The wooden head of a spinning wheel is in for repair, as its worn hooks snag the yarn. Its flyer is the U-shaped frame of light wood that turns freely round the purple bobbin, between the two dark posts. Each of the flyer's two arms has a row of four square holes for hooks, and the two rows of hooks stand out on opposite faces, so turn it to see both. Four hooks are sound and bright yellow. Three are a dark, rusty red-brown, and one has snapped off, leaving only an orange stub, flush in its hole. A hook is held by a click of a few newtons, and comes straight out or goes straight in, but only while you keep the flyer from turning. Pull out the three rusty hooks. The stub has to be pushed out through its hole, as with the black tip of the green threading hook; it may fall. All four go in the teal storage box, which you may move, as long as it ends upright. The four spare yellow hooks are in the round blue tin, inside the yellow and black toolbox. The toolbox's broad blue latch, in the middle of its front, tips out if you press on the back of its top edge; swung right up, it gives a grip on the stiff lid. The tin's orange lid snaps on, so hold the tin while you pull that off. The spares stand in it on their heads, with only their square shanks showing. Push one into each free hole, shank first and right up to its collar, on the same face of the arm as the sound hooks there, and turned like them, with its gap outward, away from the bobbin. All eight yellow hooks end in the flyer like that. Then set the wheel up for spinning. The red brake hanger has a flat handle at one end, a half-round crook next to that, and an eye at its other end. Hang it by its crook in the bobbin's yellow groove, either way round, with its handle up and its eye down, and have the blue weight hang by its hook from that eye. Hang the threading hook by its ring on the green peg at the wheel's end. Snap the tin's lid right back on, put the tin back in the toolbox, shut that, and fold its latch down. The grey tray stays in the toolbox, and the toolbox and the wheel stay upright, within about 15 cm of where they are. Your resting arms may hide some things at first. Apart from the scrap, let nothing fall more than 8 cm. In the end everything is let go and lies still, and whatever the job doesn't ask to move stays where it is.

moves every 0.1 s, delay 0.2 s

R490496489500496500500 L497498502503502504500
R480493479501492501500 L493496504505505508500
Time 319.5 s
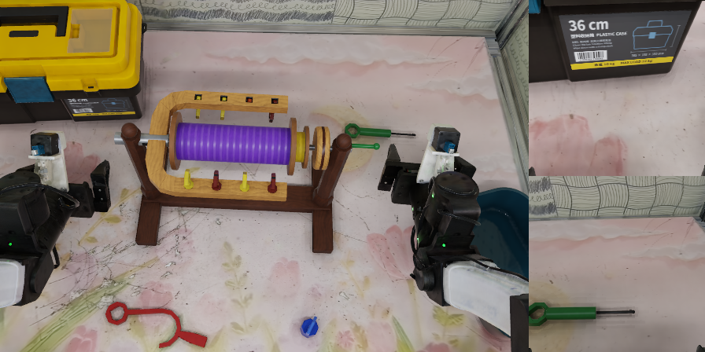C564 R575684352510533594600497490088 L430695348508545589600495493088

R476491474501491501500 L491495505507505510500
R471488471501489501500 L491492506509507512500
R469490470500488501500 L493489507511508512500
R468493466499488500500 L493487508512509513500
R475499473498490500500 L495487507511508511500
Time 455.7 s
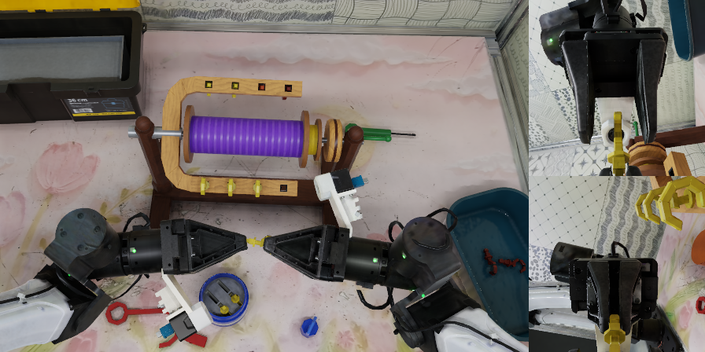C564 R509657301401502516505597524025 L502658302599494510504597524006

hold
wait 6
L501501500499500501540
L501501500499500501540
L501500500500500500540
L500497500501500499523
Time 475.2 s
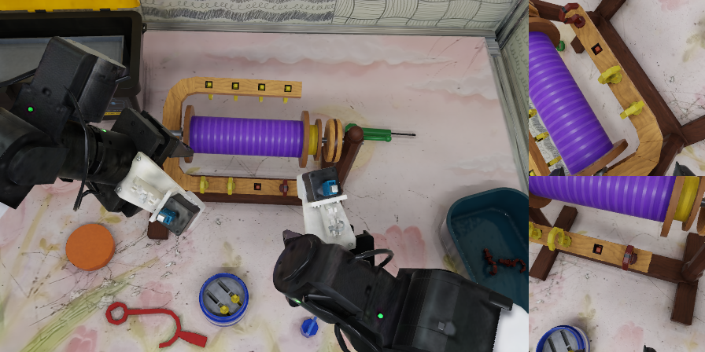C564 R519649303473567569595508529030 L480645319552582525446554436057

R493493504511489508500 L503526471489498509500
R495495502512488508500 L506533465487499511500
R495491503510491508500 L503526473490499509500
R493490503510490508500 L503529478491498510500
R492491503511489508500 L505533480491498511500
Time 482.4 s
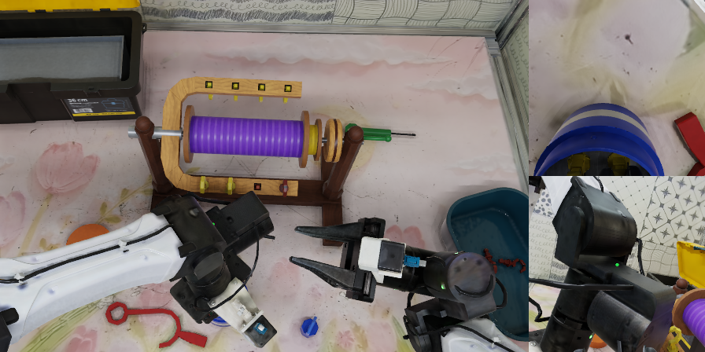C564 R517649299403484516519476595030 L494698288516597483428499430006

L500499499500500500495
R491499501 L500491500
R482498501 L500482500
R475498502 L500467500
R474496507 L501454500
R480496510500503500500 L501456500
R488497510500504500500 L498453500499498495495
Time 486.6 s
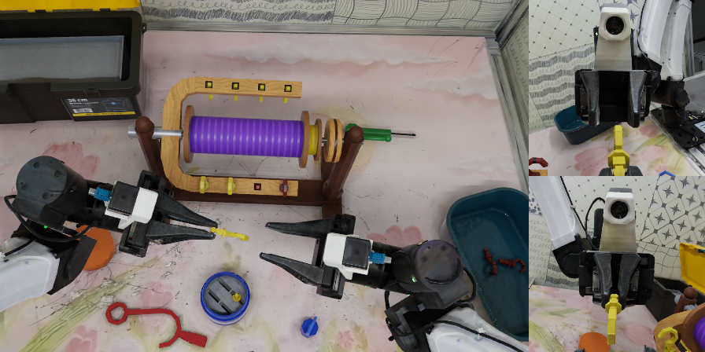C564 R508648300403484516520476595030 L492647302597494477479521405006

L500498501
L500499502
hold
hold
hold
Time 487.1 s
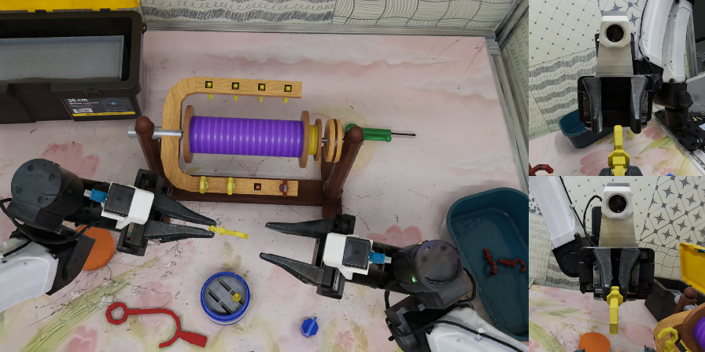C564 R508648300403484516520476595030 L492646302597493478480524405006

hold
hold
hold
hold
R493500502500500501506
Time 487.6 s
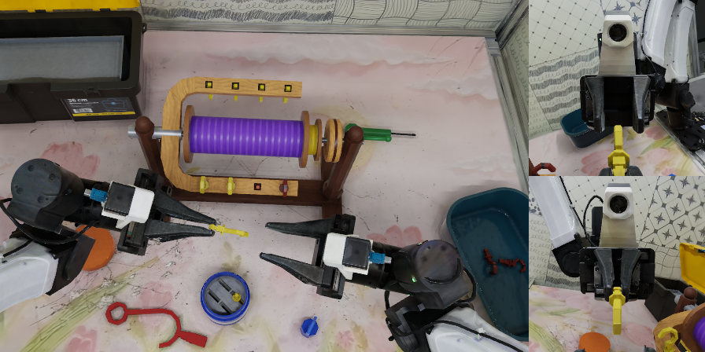C564 R508648300403484516520476595030 L492646302597493478481524405006

R487500504500500500506
R488500505
R490497506
R490497507501503501500
R489498507
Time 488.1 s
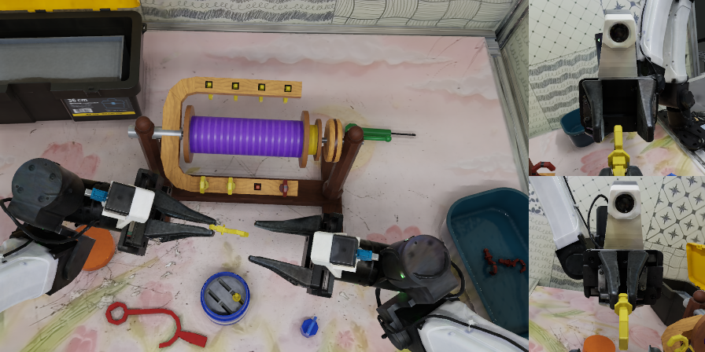C564 R504648299402484514517476596035 L492646302597493479481523405006

R493499507
R495499506501503501500
R495498505
R493497504
R492496504
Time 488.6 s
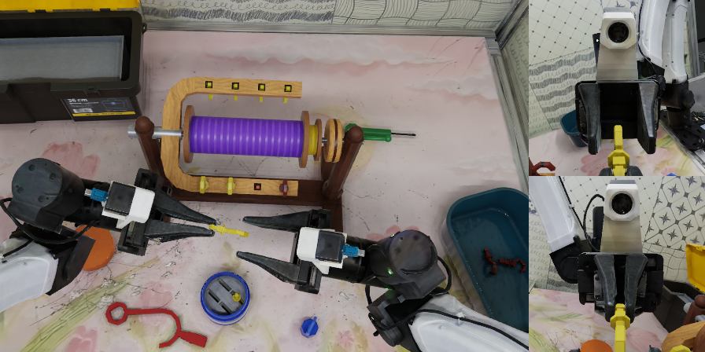C564 R500648301402484514518476596035 L492646302597493479481523405006

R494497504
R496499505
R499500504
R500499504
R501500503
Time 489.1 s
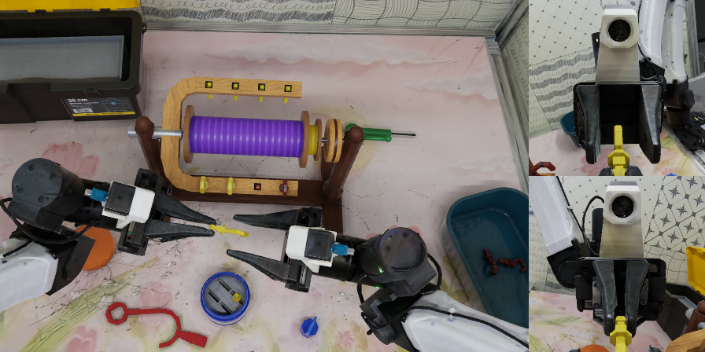C564 R498647301402484515518476595035 L492646302597493479481523405006

R501500503
R500500502
hold
hold
hold
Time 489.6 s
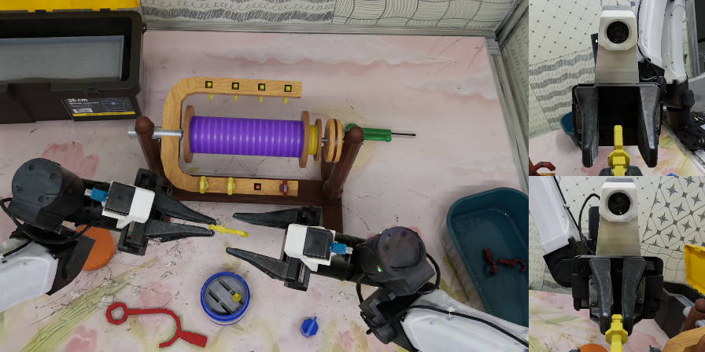C564 R498648302403484516519476595035 L492646302597493479481523405006

R500499500500500500465
R500499499500500500465
R500500499500500500486
hold
hold
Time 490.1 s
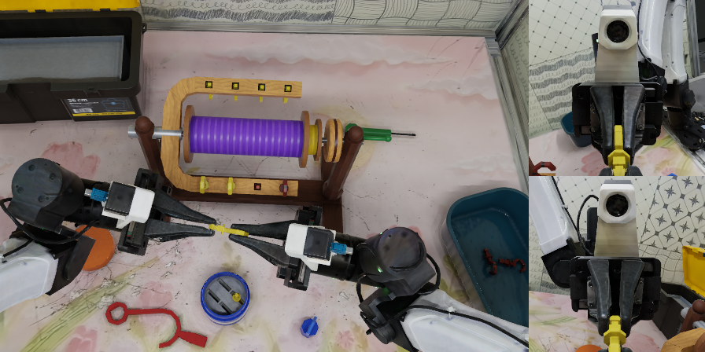C564 R498647302403483516520476595005 L492646302597493479481523405006

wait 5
L500500499500501500540
L500500499500501500540
L500500499500501500540
L500500500500500500523
L500500500500500500515
L500500500500500500505
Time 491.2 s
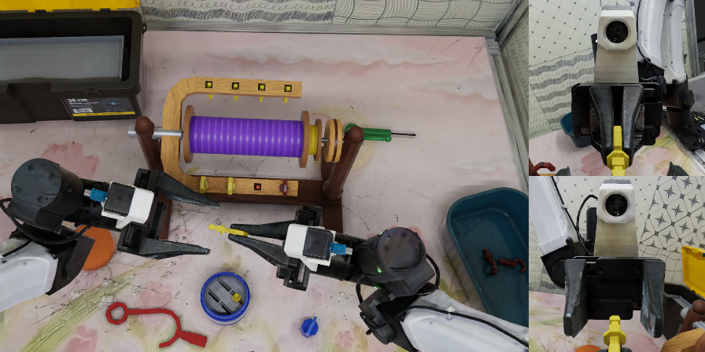C564 R497647302403483516520475595004 L492646302597493478481524405056

hold
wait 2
R507502500496503498497 L486502502502499502500
R514503501493506496497 L471505504504498504500
R514504501493506497497 L473504503504498503500
R508509505491507495497 L482506498507499502500
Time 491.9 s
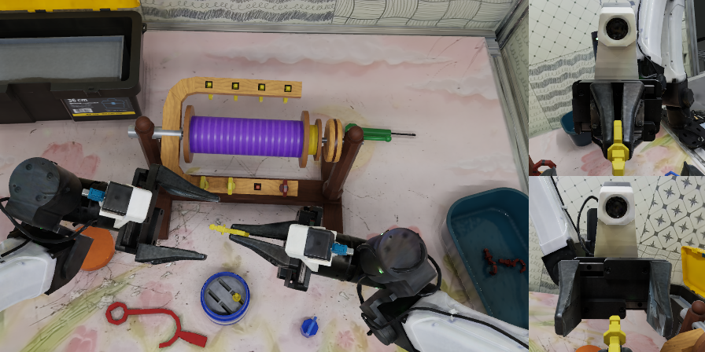C564 R498646301403483517521476595004 L489646303598494479481524405065

R503516510488508493497 L490511495508500502500
R501516511486510492497 L490512495511499501500
R502511510487510493497 L488510496513498500500
R501508510485513492497 L486512497517496501500
R501506513483516491497 L483514497520495502500
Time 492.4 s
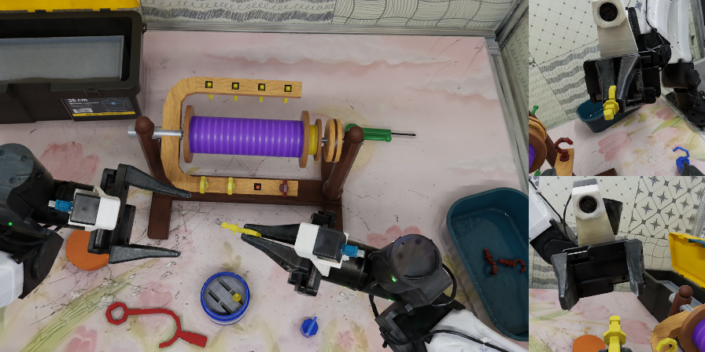C564 R502646301404489526528482594004 L482647303599497484486536408065

R501504514481519491497 L483513498523494503500
R503507516480521490497 L483512499525493504500
R504511518478522489497 L485516498524493504500
R506513518477522488497 L486518498524492505500
R507511517478522488497 L488514500526492504500
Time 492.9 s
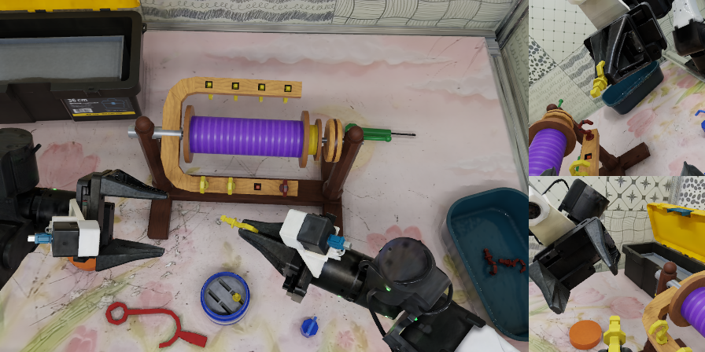C564 R501645303410502543543495590004 L476650304600503492492560421065

R508510515478523489497 L489513503527492504500
R508510514479523489497 L490514505526492504500
R508512514479523489497 L491512508527492504500
R509512514479523489497 L492510510528492504500
R510511512479522489497 L492509511529492504500
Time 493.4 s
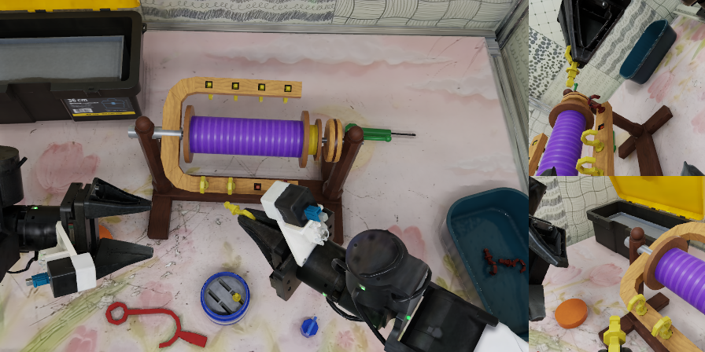C564 R501645306424525560563508577004 L471655305600509505496581442065

R510509511479522489497 L493508513529491504500
R509509510480522490497 L493508515529491503500
R509510508480522490497 L493506517530491503500
R510511507480522489497 L493504519531491503500
R511510507480522489497 L494503521531490504500
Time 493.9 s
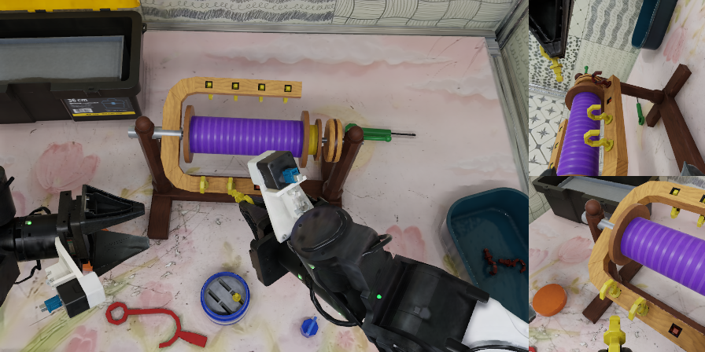C564 R502645310444549567581514557005 L468660308598510518496595470065

R511510506480522489497 L496505523530490504500
R512511504480522489497 L497504526530490503500
R512511503480522489496 L498504528531490503500
R513511502480521488496 L500502529532490503500
R514511502480521488496 L501499530533490503500
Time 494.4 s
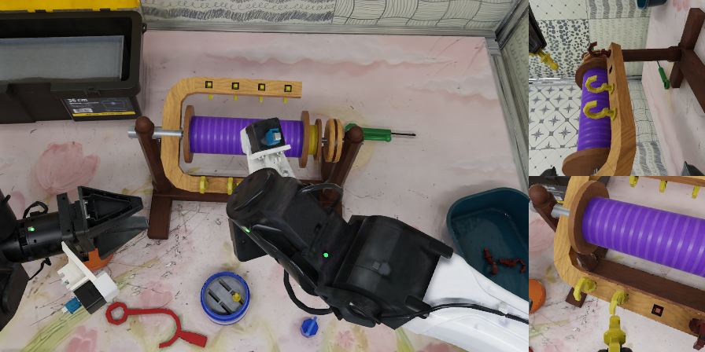C564 R502645314467569564593515532005 L466665315595506530493600501065

R516512502481521488496 L509495527528492503500
R516513501482519488496 L516492521522494502500
R517513500484517489496 L518489517517496501500
R515516501487512490496 L515489517512496500500
R513519501490509492496 L512491516508496500500
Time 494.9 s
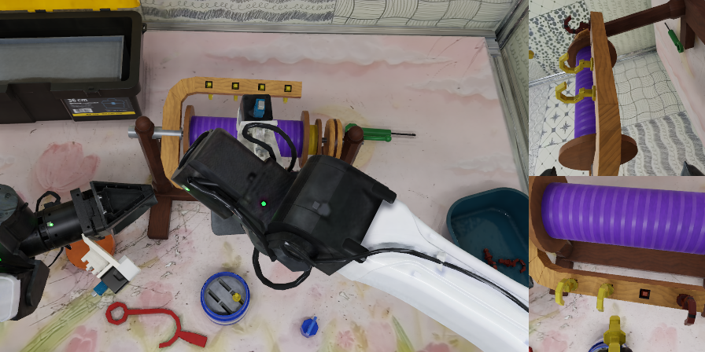C564 R502645316487583554599509509005 L469668323592500538489596527065

R510520502492506493496 L511493513505497500500
R507518503493505495496 L510495511504497500500
R504516504494504496496 L509497510502498500500
R503516505494503496496 L508498509
R503516505495503496496 L509498510
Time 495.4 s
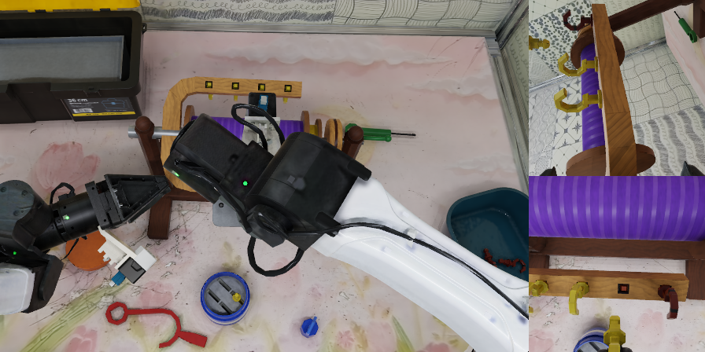C564 R505649317497588547600503500005 L473666326592498540488594533065

R503515505495503496496 L508498509
R502512503496502497496 L506499508
R502510502496502497496 L504499506
R502508502497502498496 L503499506
R502508502497502497496 L503499505
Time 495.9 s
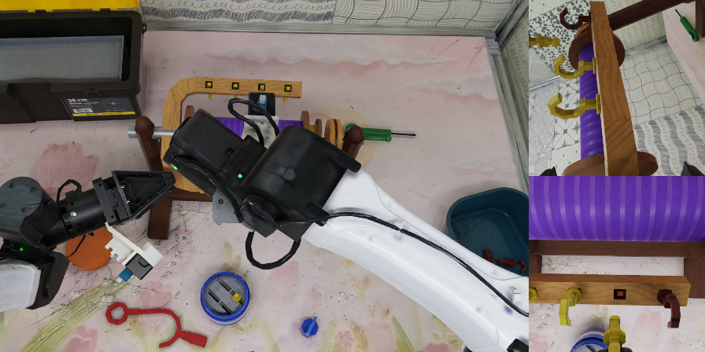C564 R505651318499589545600502499005 L475666327591498540488593533065

R502508502497502497496 L503499505
R502507502498502498496 L503499504
R502503500 L502499503
hold
hold
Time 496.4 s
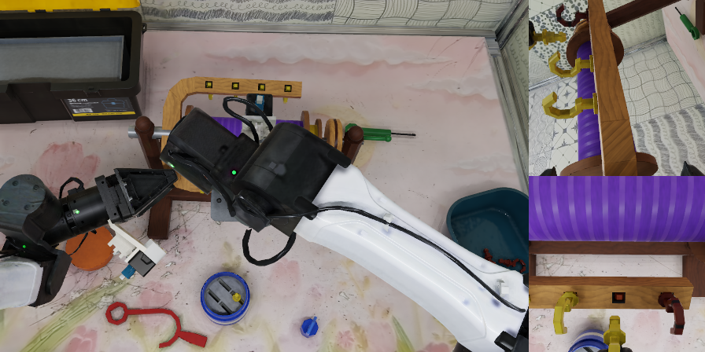C564 R505654319502590543600500497005 L476666329591498541487593534065

hold
hold
R501502502 L500500500502500501460
R502505503 L500500501503500501460
R502505503 L500501501502500501460
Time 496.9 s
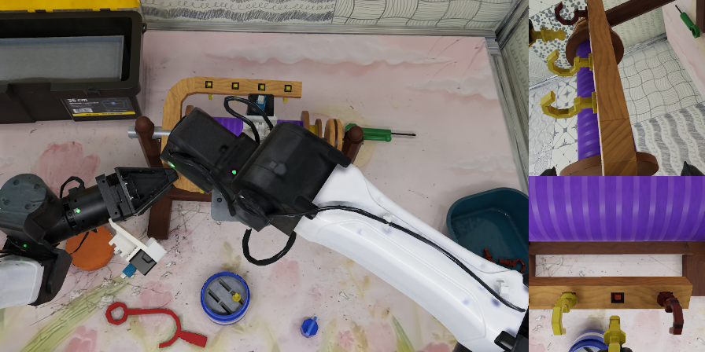C564 R505654319502590543600500497005 L476666329591497541487593534057

R503507503 L500501500501500501473
R501505504 L499500500501500501483
R501504504 L499500500501500501483
R500503504 L500500500501500500483
R499504504
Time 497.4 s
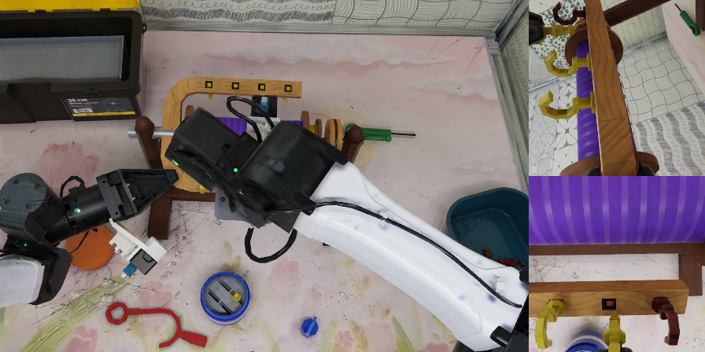C564 R507656320504591542600498495005 L476666329591497541487592536018

R499502502
R499499502501498501496
R499497501501498502496
R499497501501498501496
R499497501502498501496
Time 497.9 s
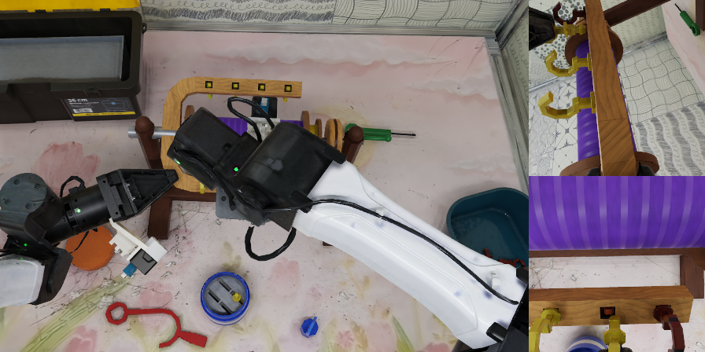C564 R507658320504591541600498495005 L476666329591497541487592536018

R499497501502498501496
R499497500
R500497500
R501497499
R501498500
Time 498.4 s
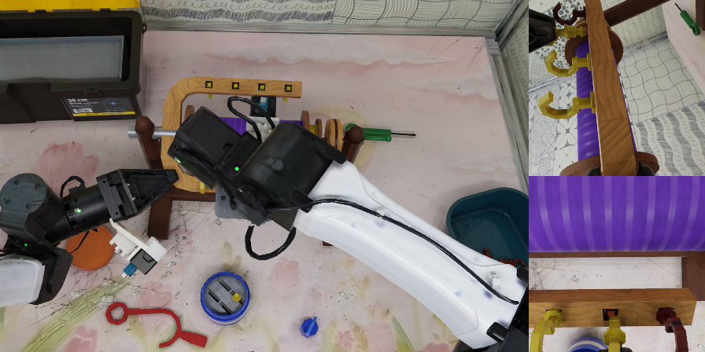C564 R506658321503591542600499496005 L476666329591497541487592536018

hold
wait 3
R499502501
R498504501
R498506502499500499496
R498507503
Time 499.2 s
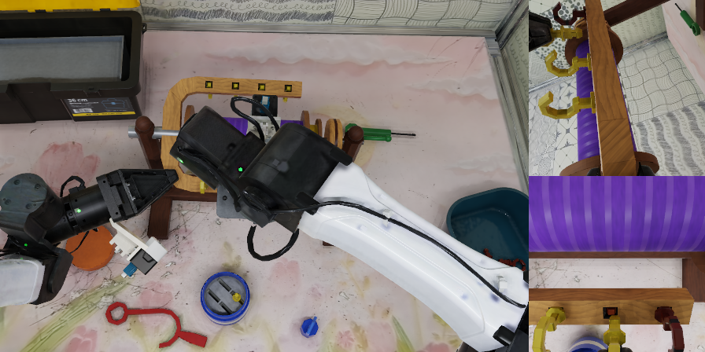C564 R507657321502590543600499497005 L476666329591497541487592536018

R497508503498500498496
R496510502498500497496
R497512504
R498515505499500498496
R498514505
R499515506499500500496
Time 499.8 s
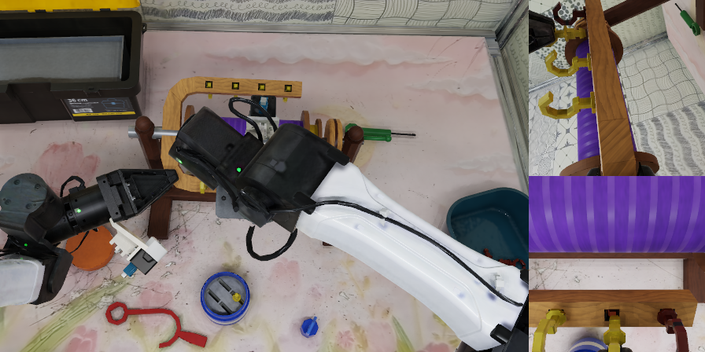C564 R506658321502590542600499497005 L476666329591497541487592536018

R500513506
R500511505499500500496
R500507503
R500505501
R500504501
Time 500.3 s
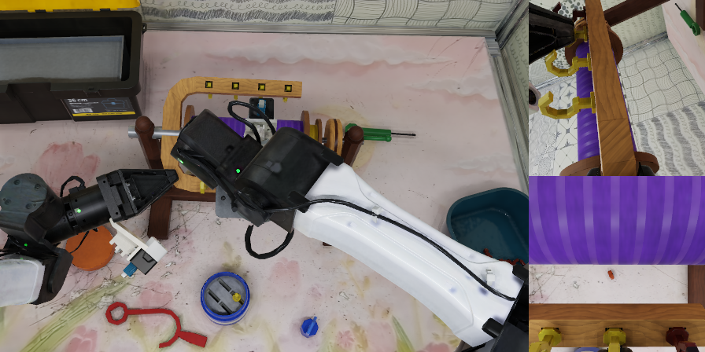C564 R506662323502590543600499497005 L476666329591497541487592536018

R500504501
R500504501
R500504501
R500504501
R500503501
R500503501
R500503501
R500503501
R500503501
R500503501
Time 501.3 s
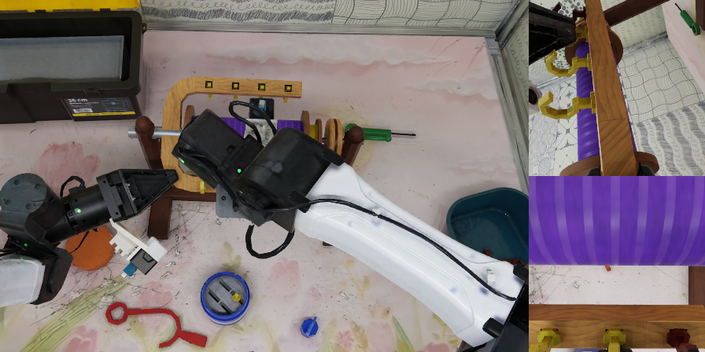C564 R506662323502590543600499497005 L476666329591497541486592536018

R500503501500501500522
R500503501500500500522
R499502500500500500517
R497498498
R496497498
R497497498
R498497499
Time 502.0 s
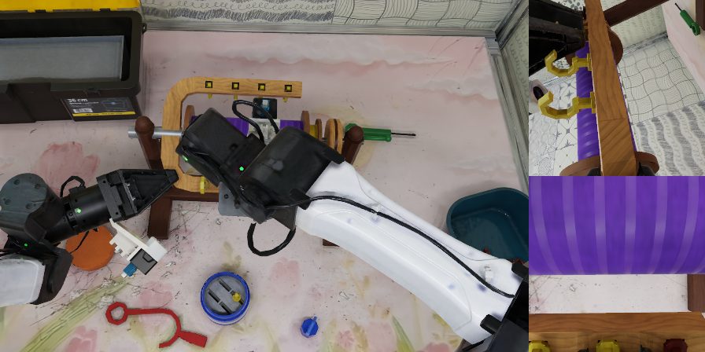C564 R507664324502591542600499496026 L476666329591497541486592536018

R498486494
R498475489
R499466484
R502465480
R521476484505502497500
R536487488510503495500
R536494493510503495500
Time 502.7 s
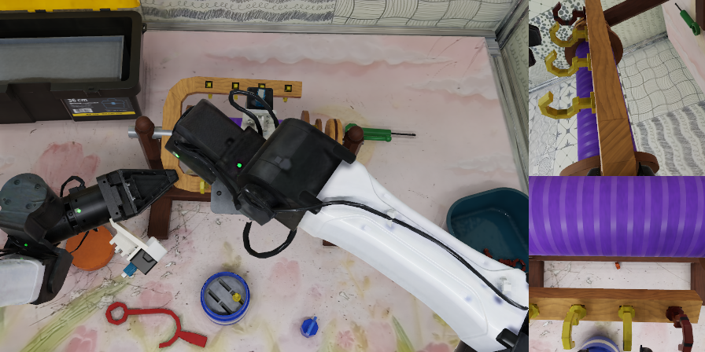C564 R504653321498590545600503499026 L476666329591497541486592536018

R527493502512503499500
R518498510513502502500
R513503509510501501500
R508504511508501501500
R503501513507501502500
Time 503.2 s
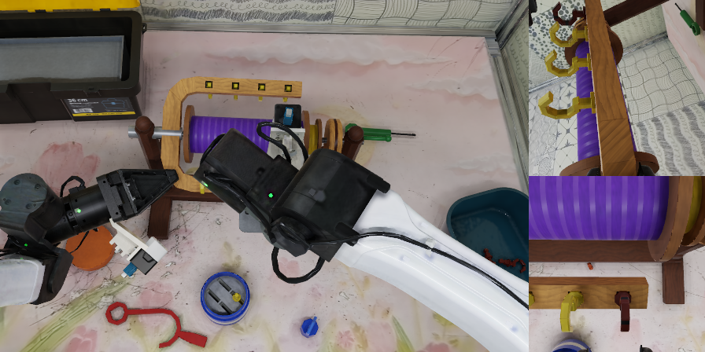C564 R514655317503586550600498497026 L476666329591497541486592536018

R505503513506501502500
R505503511505501502500
R505499508505501502500
R504497506504501502500
R505497506504501502500
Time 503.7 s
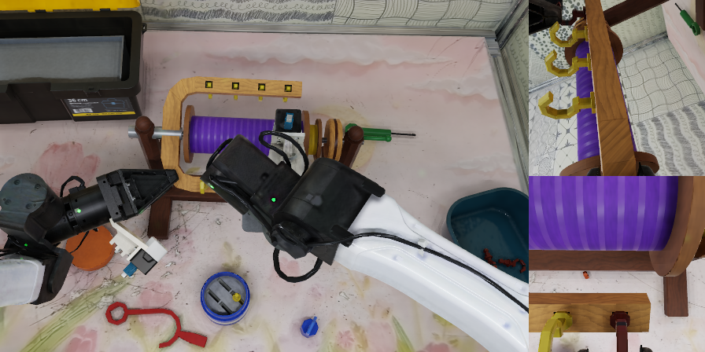C564 R514660321503585553600498497026 L476666329591497541486592536018

R506499506504501501500
R506501506503501501500
R505500505503501501500
R505497504503501501500
R505496503503501501500
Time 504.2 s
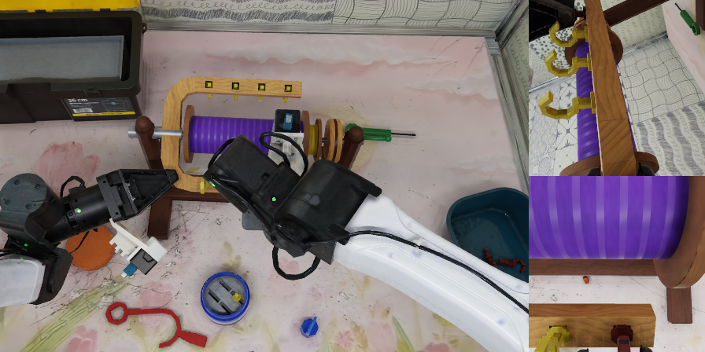C564 R514662322503584554600498497026 L476666329591497541486592536018

R505495502
R506496501
R506496501
R506496501
R505494501
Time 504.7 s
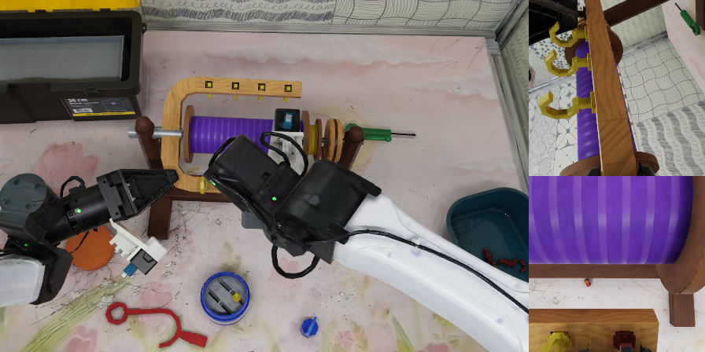C564 R514663323503584554600499497026 L476666329591497541486592536018

R504493502
R503496501
R502499501
hold
hold
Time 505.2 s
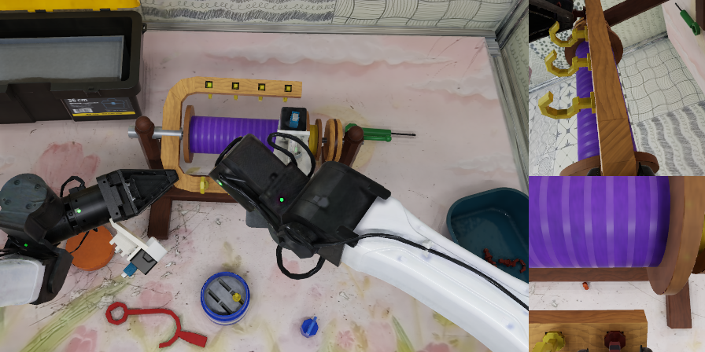C564 R515661323502583556600500496026 L476666329591497541486592536018

hold
R500501500500500500474
R499501500500500500474
R500501500500500500491
hold
